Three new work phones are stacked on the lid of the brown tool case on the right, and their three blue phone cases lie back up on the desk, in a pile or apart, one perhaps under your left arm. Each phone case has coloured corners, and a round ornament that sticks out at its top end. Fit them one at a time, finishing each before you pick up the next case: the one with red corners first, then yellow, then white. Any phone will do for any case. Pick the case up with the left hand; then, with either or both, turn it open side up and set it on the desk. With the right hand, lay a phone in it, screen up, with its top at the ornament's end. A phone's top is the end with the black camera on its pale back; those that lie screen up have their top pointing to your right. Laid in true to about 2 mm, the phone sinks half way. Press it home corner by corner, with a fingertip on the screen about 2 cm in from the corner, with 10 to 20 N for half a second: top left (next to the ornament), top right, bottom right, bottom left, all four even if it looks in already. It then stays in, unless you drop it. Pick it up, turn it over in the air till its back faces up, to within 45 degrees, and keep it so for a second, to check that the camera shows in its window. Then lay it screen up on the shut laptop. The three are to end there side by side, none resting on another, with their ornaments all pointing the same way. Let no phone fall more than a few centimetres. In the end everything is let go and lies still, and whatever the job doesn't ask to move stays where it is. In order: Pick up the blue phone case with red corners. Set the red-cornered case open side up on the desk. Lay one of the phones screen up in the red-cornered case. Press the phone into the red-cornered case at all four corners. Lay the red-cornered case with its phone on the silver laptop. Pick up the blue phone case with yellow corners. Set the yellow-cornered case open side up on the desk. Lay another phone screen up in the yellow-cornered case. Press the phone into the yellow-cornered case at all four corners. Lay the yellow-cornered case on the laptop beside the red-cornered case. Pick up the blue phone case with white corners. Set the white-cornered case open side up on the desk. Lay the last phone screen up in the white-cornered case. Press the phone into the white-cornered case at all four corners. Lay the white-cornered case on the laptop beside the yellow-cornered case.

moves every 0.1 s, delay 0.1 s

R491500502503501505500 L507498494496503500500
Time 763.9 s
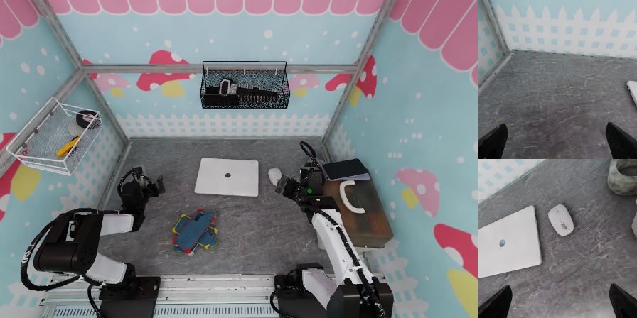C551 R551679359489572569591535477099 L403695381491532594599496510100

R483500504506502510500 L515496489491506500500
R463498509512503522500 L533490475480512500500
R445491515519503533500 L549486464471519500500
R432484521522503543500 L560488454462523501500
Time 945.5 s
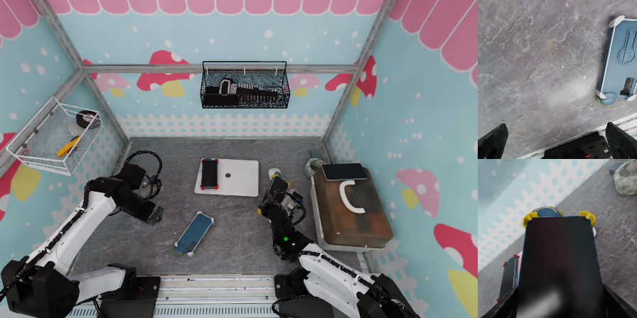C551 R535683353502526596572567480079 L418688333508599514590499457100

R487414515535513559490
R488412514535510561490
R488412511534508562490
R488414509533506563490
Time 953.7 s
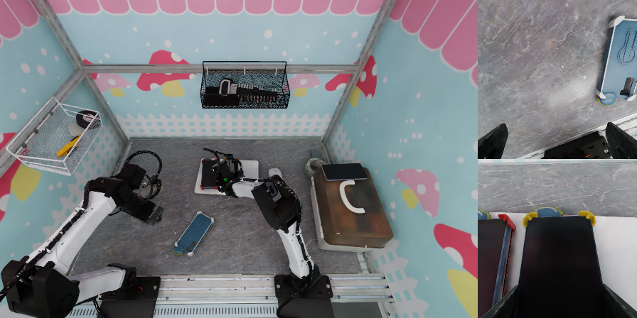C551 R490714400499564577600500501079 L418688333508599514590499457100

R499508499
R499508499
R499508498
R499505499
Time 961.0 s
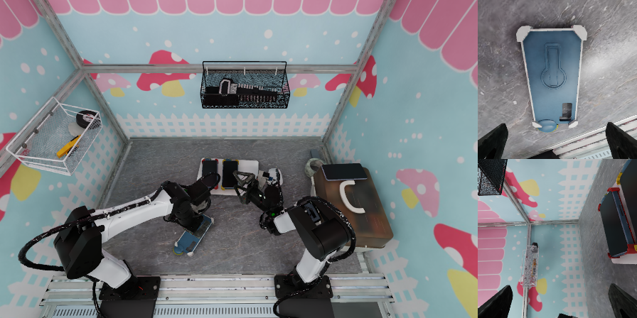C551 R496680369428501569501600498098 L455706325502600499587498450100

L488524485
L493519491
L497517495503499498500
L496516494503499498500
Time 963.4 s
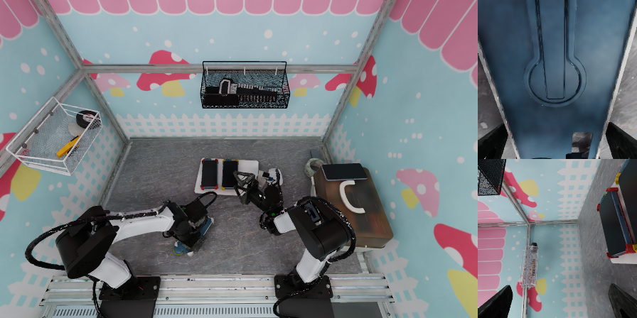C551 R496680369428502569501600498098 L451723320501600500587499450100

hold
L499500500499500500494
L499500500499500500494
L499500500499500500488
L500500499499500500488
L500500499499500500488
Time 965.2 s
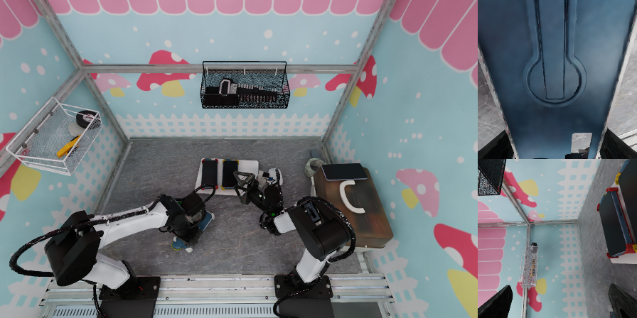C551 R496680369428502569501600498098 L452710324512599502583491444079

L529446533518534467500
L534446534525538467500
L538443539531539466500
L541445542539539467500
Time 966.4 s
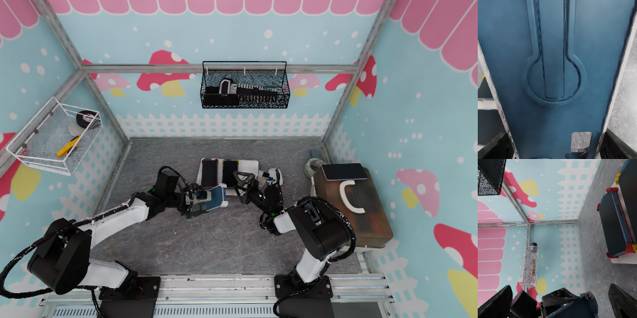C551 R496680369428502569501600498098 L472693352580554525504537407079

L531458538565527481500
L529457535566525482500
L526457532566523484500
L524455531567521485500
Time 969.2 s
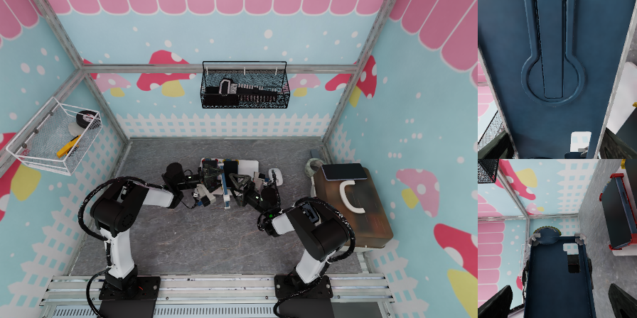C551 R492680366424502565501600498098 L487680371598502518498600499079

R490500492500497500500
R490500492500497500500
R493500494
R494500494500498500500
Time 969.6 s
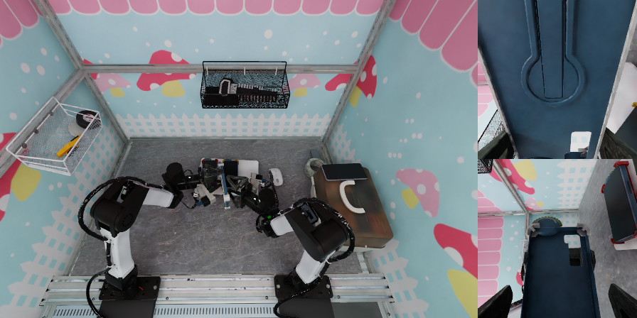C551 R489680363422502562501600498098 L487681371598502518498600498079

R493500494500497500500
R492500493
R494500495
R496500497
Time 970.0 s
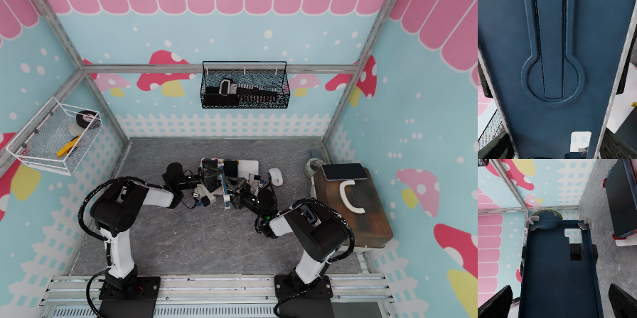C551 R487680362420502561501600498098 L487681372598502518498600498079

hold
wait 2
R499500499500499500494
R499500499500499500494
R499500499500499500488
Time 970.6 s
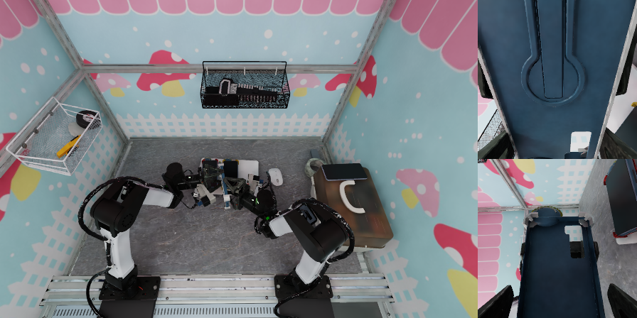C551 R487680362420502561501600498093 L487681372598502518498600498079

R500500499500500500488
R500500500500500500488
R500500500500500500488
R500499500500500501488
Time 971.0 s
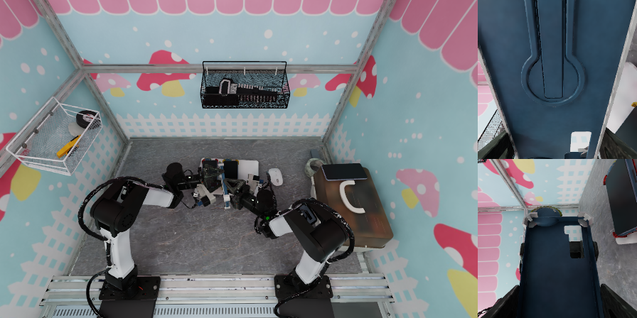C551 R487680362420502560501600498080 L487681372598502518498600498079

R500500500500500501494
R500499500500500500494
R500499500500500500494
R500500500500500500504
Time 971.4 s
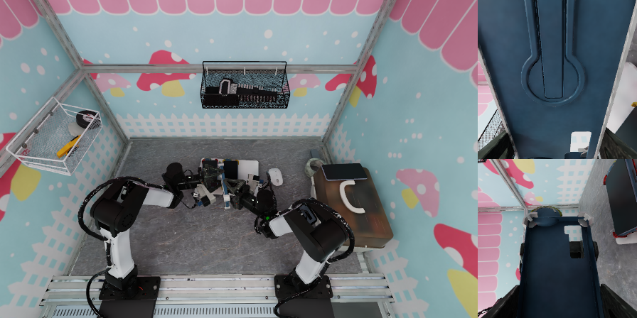C551 R487680362420502560501600498079 L487681372598502518498600498079

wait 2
L500500500500500500522
L500499500500500500522
L500499500500500500514
hold
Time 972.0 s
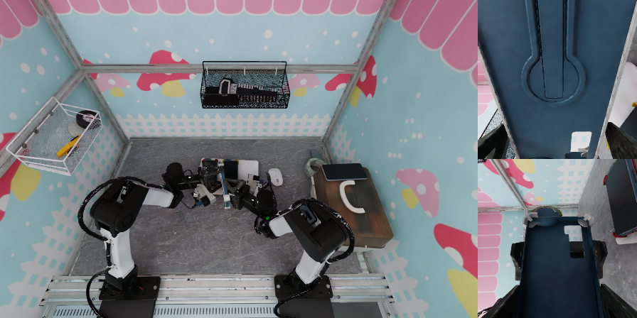C551 R487680362420502560501600498079 L487680372598502518498600499099

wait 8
R505500504500502500500 L491501498
R510500507500503500500 L483501497
R524502515501508498500 L465501497500499500500
R537504521501513496500 L449503497500498500500
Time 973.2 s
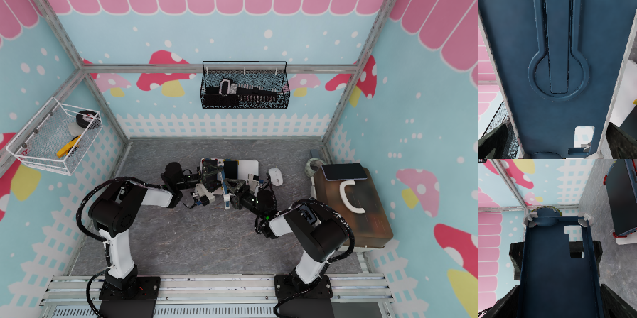C551 R488680363421502562501600498079 L484680372598502520498600499099

R549513516503518485500 L441503505500494500500
R554522504503520475500 L440502512501492500500
R557533492503521463500 L444501517501490500500
R560543488502521455500 L446503519501488500500
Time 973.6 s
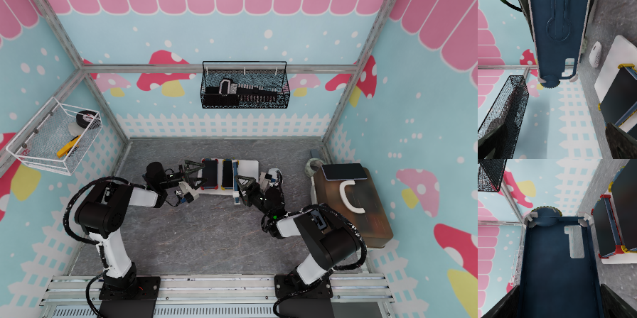C551 R502681365434509575517599503079 L463679379595502532498600498099

R562552487498520449500 L458504514500491500500
R564558486495519445500 L469504509500493500500
R565560484492516442500 L485504502
R567561481489513440500 L494504498
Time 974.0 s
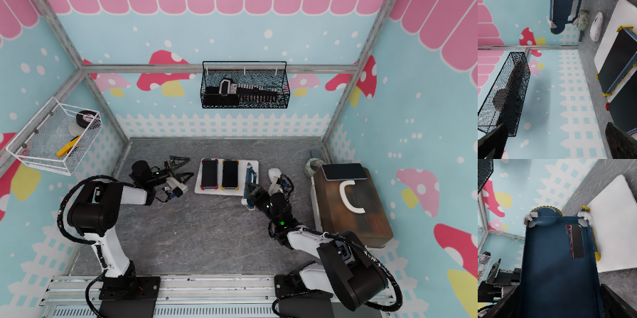C551 R517688362457530585558581501079 L452679384591502542498600498099

R567561479487509439500 L498504496
R567559477485507439500 L498504496
R564556476483504443500 L498504496
R560552476483502446500 L498504496
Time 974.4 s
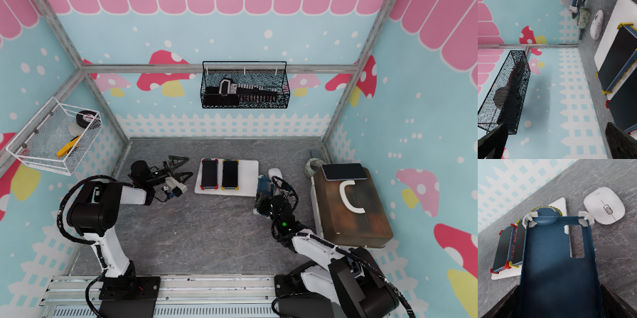C551 R532701358485553583591540491079 L451679384591502542498600499099

R549549480486502458500 L499504497
R537549483488501469500 L499504498
R526544487491502480500 L500503499
R518532493497502489500 L500503499
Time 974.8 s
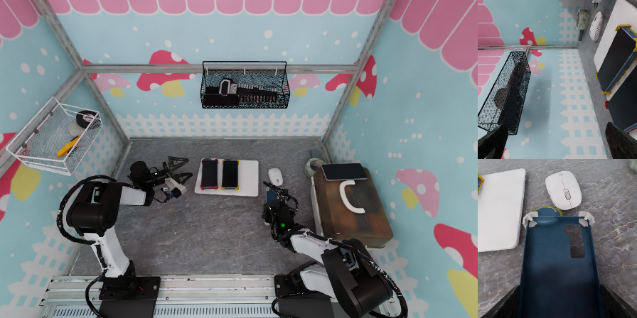C551 R542715353504566575599506489079 L451680383591502541498600499099

R512517499501503494500 L500503500
R509510500503503497500 L500502500
R509504500503503498500
R509505497501503498500
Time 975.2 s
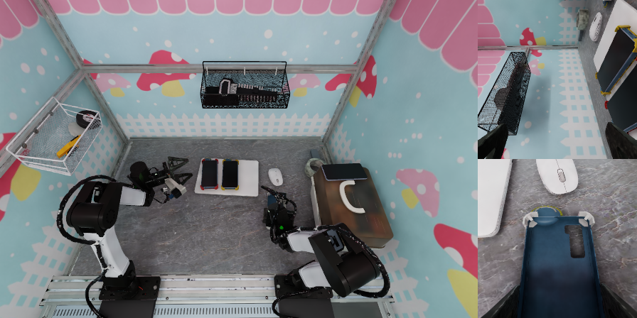C551 R543718354506565576599503490079 L451680383591502541498600499099

R510507495499503498500
R510508494498503497500
R510509494498503497500
R510509493497503497500
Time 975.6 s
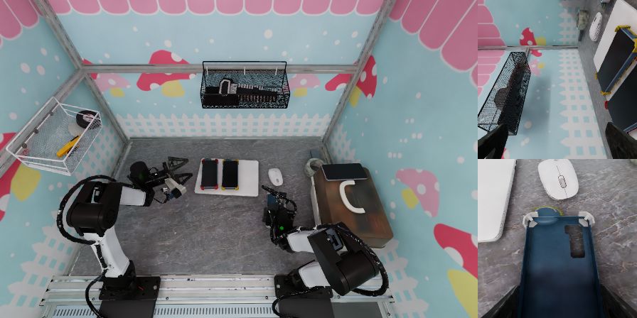C551 R543718354506563577599503490079 L451680383591502541498600499099

R509508493498503497500
R508508493497502498500
R506508493497501498500
R505508493496501498500
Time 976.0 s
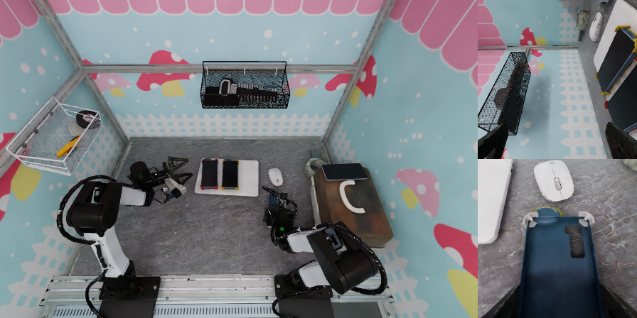C551 R544718354508562578599503488079 L451680383591502541498600499099

R503508493496500498500
R502508494496500499500
R501507494496500499500
R501507495496500499500
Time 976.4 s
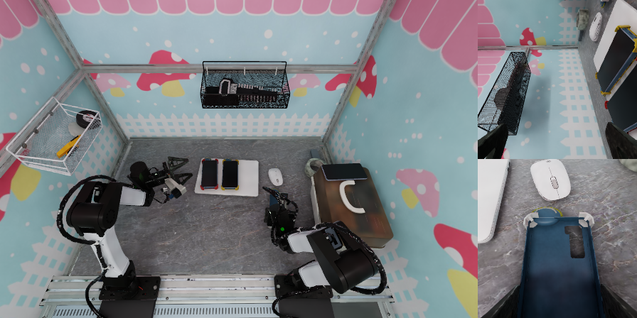C551 R545718354509562578599501487079 L451680383591502541498600499099

R501506495497500500500
R500505496
R499504497
R499504497
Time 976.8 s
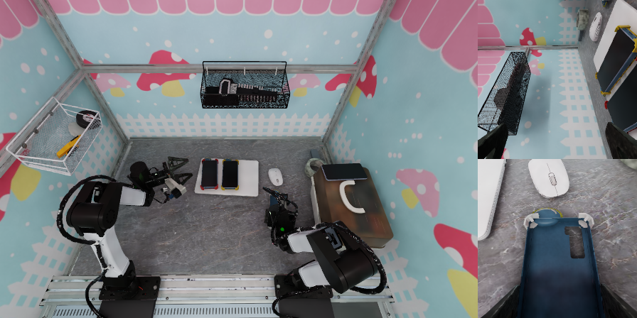C551 R545719353510564577599500487079 L451680383591502541498600499099

R499503498
R499503498
R499503498
R499502498498499501521
R499502498498499501521
R498499501500499501513
R495494505503498501500
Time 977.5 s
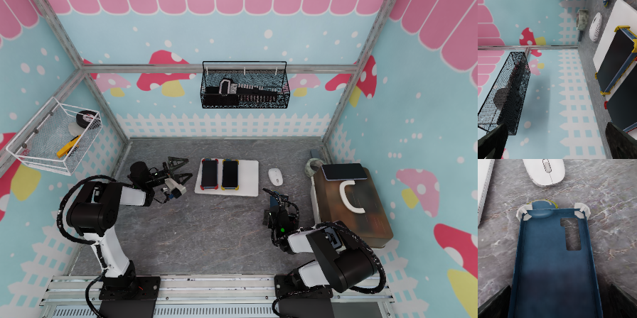C551 R547721351511566574599500486099 L451680383591502541498600499099

R495494505502498501500
R495494505502498501500
R496494505
R496494505
R496494505
R497494505
R498494505
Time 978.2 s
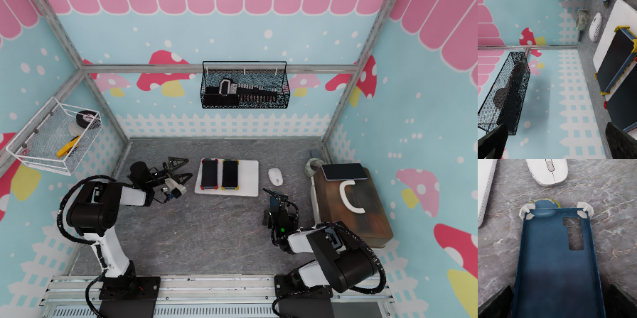C551 R546721351509567574599500488099 L451680383591502541498600498099

R499495505503501500500
R500495505503501500500
R500495505503501500500
R501495505503502500500
R500495504503502501500
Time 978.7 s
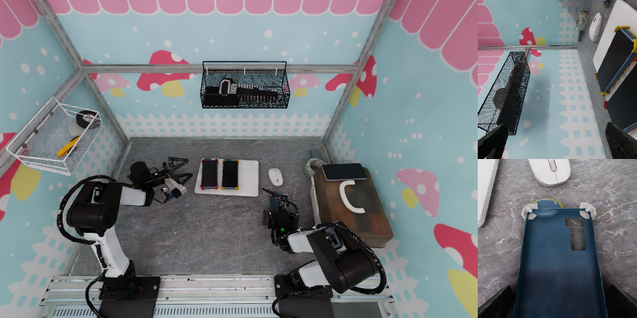C551 R545721352509567574599500488099 L451680383591502541498600498099

R501496504503502500500
R502497502
R501498501
hold
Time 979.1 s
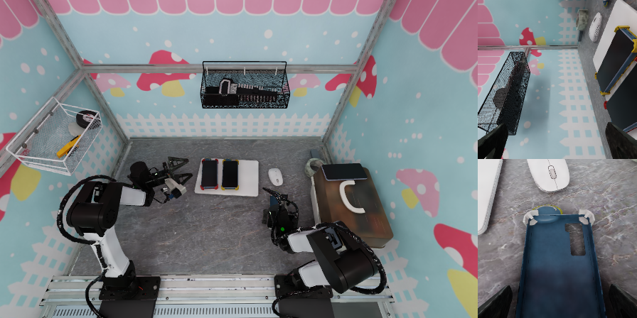C551 R546720353510565576599500487099 L451680383591502541498600498099

hold
hold
R501502499
R500502499
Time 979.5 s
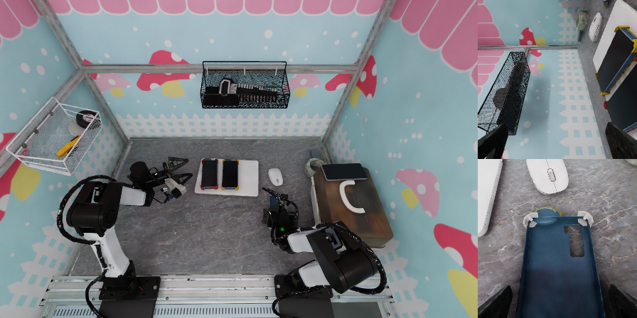C551 R546720353510564576599500486099 L451680383591502541498600498099

R500502499
R500502499
R500502499
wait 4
R500494499
R500487499
R501470500499501501500
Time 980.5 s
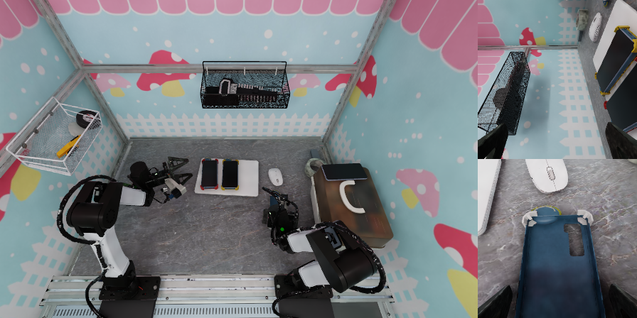C551 R546719352510565575599500486099 L451680383591502541498600498099

R501456502
R508445503494510503500
R515445499488519503500
R525445498482530504500
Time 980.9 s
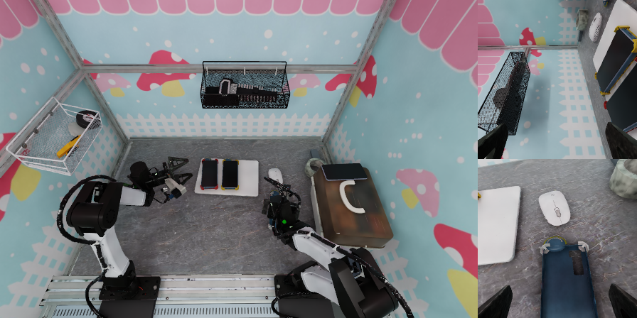C551 R544698358510561579598508481099 L451680383591502541498600498099

R535446495479539504500
R541446492479545503494
R543447488480547501494
R550452485483548498493
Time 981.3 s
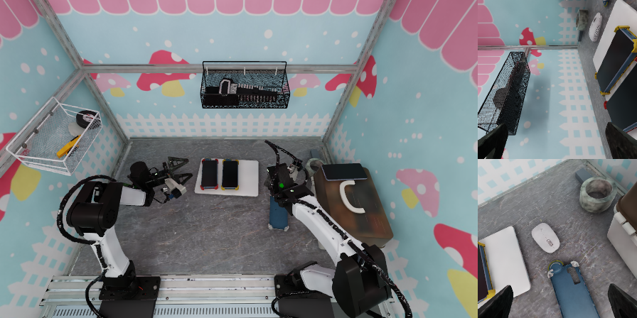C551 R549673367531570564583513446094 L451680383591502541498600498099

R556456484485548496500
R572473484487547494500
R581485485488546492500
R587496486489543492500
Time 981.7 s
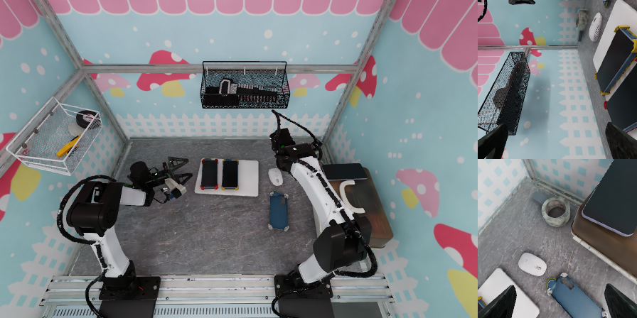C551 R567660370555574538548509413090 L451680383591502541498600498099

R584498491491540492500
R565498491493531493500
R548496490494523494500
R526496487494513495500
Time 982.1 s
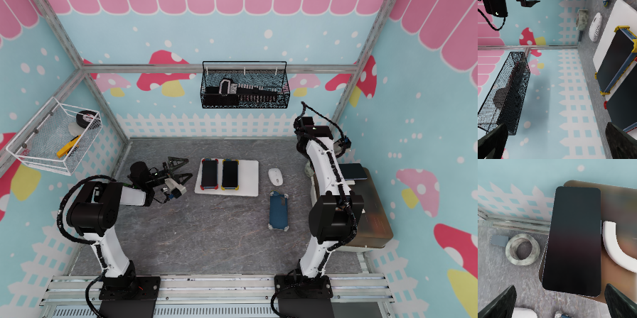C551 R590661373567573513513505401090 L451680383591502541498600498099

R513495486494507496500
R507496486494503497500
R505497488494502497500
R505497489494502497500
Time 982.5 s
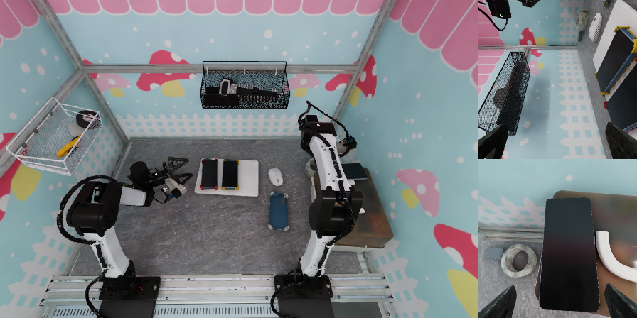C551 R591660372568572509509504401090 L451680383591502541498600498099

R505497490494501497500
R505498491495501498500
R504499493496501499500
R503500496
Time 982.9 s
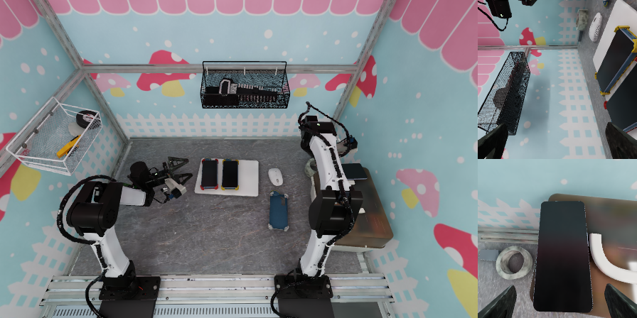C551 R592660370570571506508500400090 L451680383591502541498600498099

R502500498
hold
hold
hold
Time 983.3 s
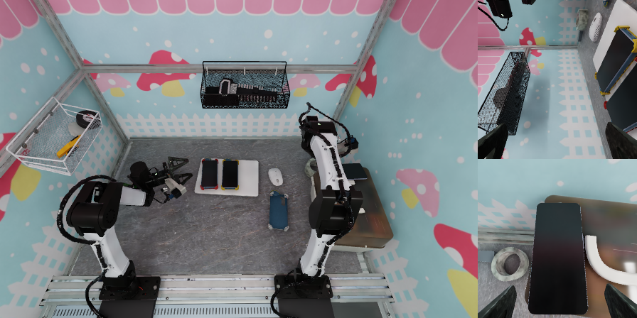C551 R593660369570571504508499400090 L451680383591502541498600498099

hold
R502504501501500499500
R504507502
R506512502501501498500
R507514502
R506512502502501498500
R504510502502501498500
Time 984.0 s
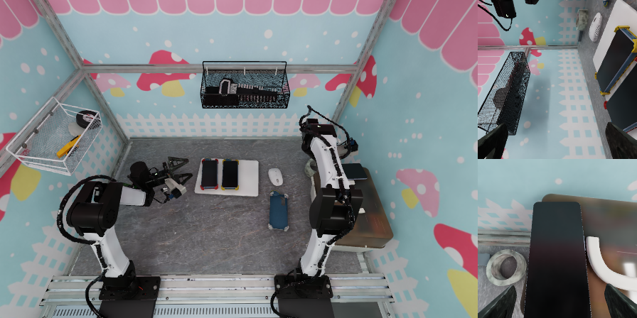C551 R595664369571570502506498400090 L451680383591502541498600498099

R502508501
R501507501
R500507500
R500507499
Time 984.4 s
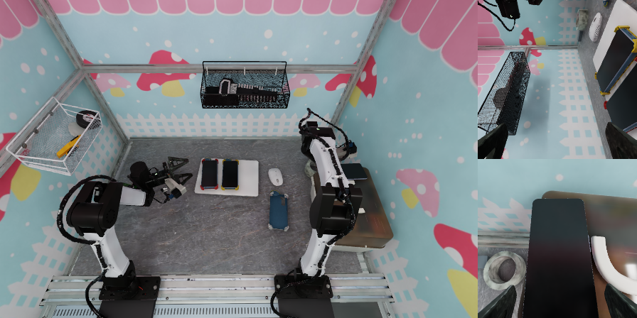C551 R595667370572570502505498400090 L451680383591502541498600498099

R500506499
R500504499
R500501499
hold
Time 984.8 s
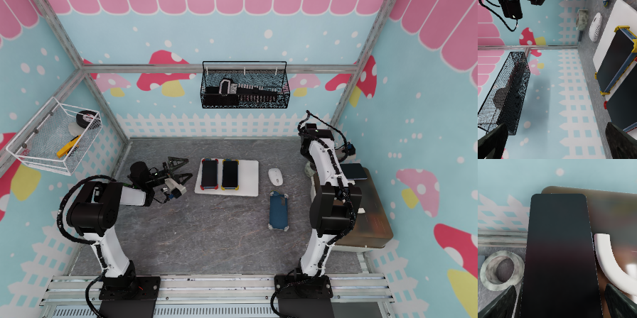C551 R595669370572569502505498400090 L451680383591502541498600498099

R500499498
R499498498
R499498497
R499498497
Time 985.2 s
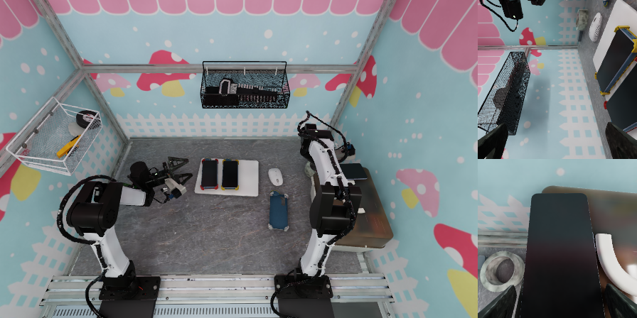C551 R596669370573569502505498400090 L451680383591502541498600498099

R498498498
R498499499
hold
hold
